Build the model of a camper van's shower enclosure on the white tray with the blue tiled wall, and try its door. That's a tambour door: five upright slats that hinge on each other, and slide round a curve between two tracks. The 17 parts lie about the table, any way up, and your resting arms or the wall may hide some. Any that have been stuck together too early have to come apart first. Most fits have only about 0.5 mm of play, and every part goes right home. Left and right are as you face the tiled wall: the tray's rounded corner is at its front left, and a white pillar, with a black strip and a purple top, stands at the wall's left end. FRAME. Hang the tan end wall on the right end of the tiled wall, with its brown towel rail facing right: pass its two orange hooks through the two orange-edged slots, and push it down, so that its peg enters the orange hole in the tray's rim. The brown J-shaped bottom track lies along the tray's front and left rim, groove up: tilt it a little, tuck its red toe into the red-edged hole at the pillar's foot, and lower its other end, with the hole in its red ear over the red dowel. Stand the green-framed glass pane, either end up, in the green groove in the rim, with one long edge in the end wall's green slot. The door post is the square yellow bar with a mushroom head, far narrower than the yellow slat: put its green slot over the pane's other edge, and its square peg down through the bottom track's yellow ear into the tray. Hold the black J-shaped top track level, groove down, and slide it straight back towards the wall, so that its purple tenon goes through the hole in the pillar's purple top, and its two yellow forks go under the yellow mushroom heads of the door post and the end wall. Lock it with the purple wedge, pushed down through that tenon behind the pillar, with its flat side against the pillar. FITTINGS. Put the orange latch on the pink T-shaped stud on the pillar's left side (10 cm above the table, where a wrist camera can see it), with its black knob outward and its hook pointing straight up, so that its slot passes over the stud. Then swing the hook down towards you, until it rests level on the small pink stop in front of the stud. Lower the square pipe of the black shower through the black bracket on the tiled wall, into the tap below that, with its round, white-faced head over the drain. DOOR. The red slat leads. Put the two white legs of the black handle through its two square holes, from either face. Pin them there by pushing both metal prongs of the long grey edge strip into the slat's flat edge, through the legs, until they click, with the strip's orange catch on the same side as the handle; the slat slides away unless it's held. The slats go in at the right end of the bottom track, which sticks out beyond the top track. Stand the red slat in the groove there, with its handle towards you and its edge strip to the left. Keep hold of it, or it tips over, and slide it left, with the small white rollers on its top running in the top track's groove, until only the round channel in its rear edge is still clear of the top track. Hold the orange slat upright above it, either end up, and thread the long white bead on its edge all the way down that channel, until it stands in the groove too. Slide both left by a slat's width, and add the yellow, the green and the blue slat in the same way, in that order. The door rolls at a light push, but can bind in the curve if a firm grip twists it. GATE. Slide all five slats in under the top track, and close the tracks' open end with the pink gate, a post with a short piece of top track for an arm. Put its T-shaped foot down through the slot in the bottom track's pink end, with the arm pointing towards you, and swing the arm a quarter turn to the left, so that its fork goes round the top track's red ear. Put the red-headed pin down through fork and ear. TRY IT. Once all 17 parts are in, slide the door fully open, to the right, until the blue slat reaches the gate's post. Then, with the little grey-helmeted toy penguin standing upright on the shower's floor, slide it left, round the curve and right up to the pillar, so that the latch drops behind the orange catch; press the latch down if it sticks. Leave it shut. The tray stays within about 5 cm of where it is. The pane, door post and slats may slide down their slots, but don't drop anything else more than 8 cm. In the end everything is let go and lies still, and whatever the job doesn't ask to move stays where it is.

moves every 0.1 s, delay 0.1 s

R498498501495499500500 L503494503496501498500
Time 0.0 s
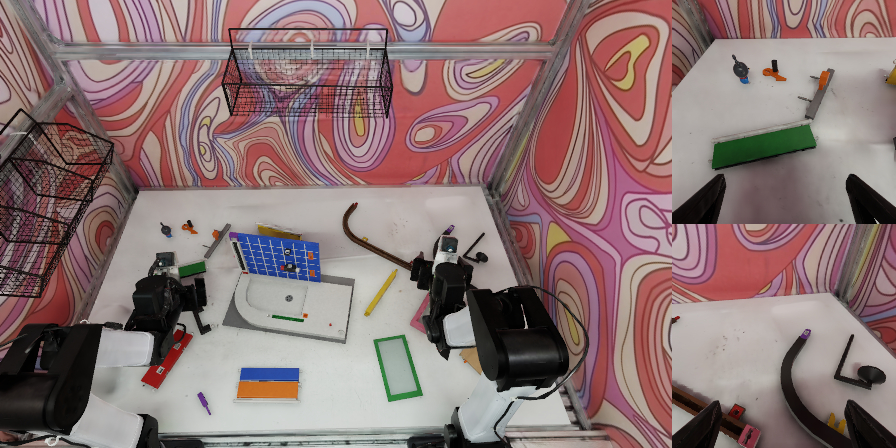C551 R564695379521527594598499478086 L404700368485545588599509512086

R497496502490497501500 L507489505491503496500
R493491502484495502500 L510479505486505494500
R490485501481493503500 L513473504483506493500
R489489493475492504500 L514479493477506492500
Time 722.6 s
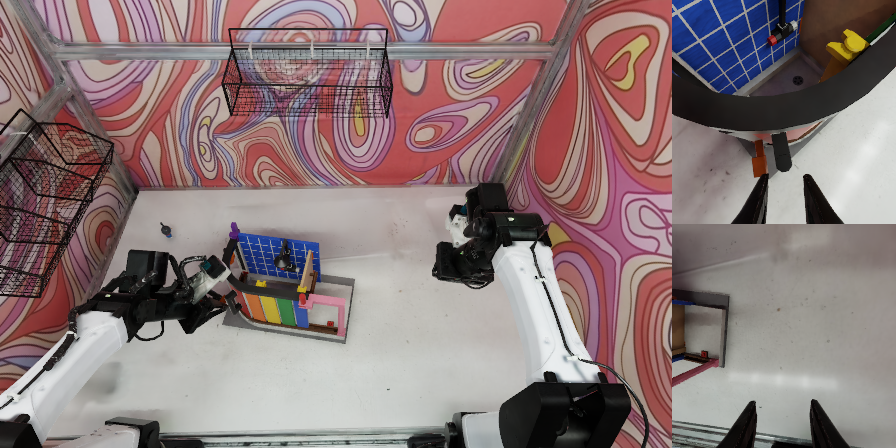C551 R555662348486593533598517495035 L437684344551574543563502422023

R494499495
R495499497
R498499499
hold
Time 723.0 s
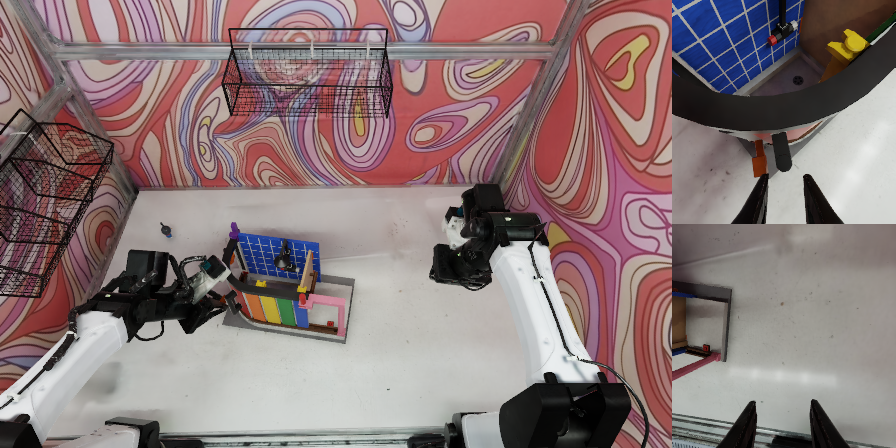C551 R553662347485594531599517497035 L437684344551574543563503422023

hold
hold
hold
hold
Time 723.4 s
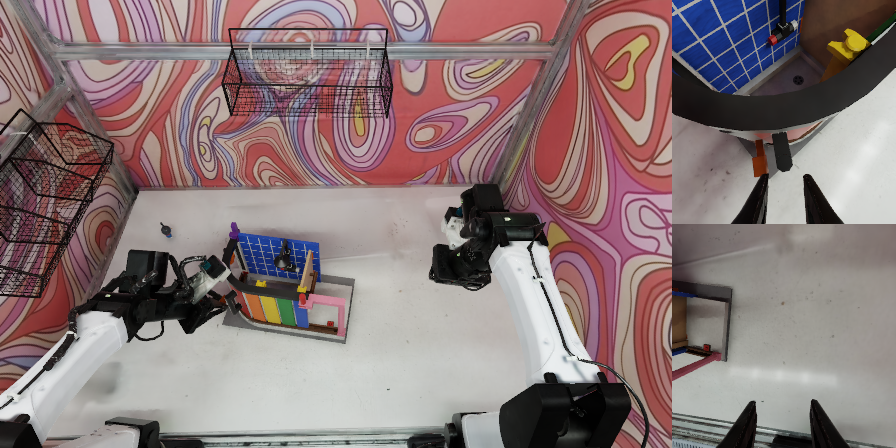C551 R553662347485594531598517497035 L437685344551574543563503422023

hold
hold
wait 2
L504502503499501500500
L507504506
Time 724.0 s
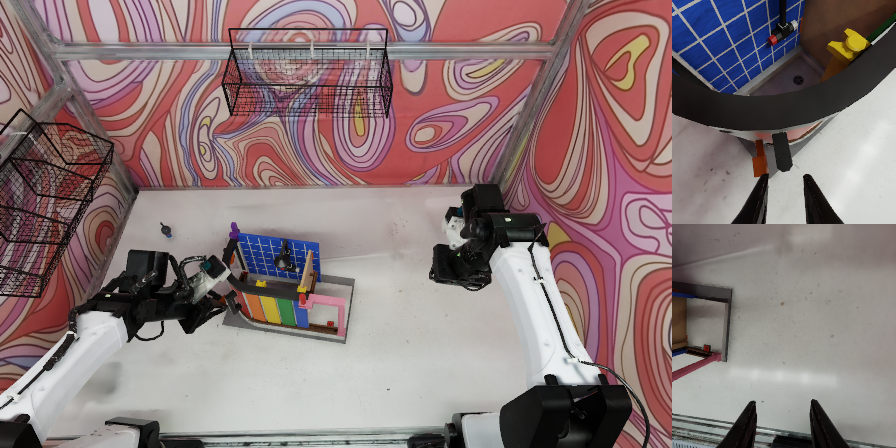C551 R553662347485594532599517496035 L437685344551575543563502422023

L508505507499502500500
L507502508
L506500508
L505498508
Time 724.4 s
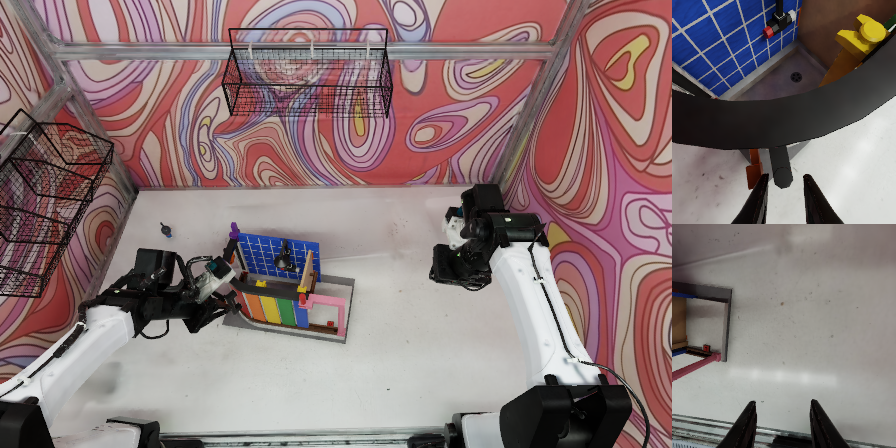C551 R553662347485594532599517496035 L438688345551576540562500421023

L505499507
L505501507
L505502506
L504502504
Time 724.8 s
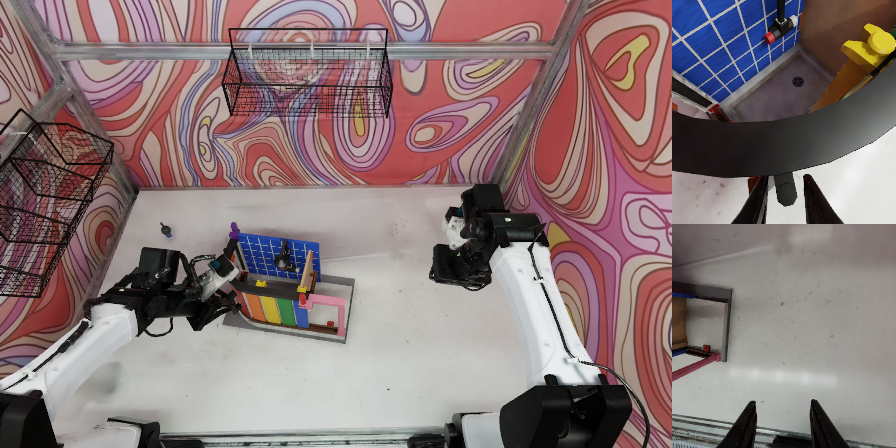C551 R553661347485594532599517496035 L440689347551575541561501421023

L502500503
L501499502
L501499501
hold
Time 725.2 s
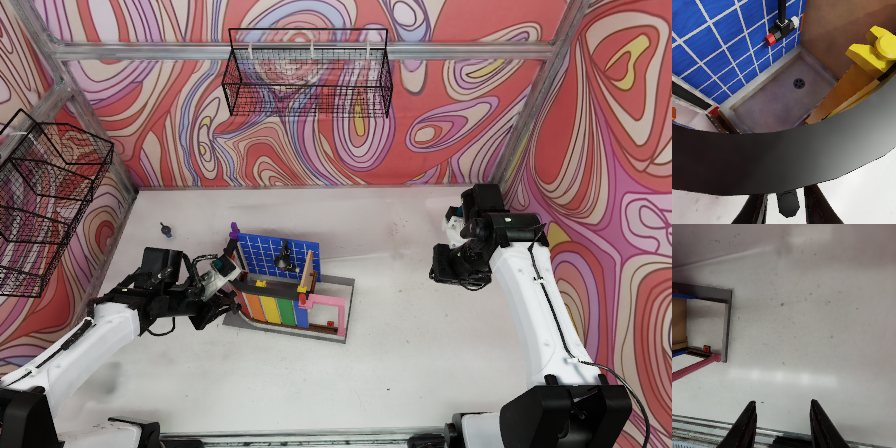C551 R553661348485594532599517496035 L440689347551575542562502421022

hold
L504499498500496500494
L506500496500492500494
L507499494501489500500
L506495495502486500500
L506493498502484499500
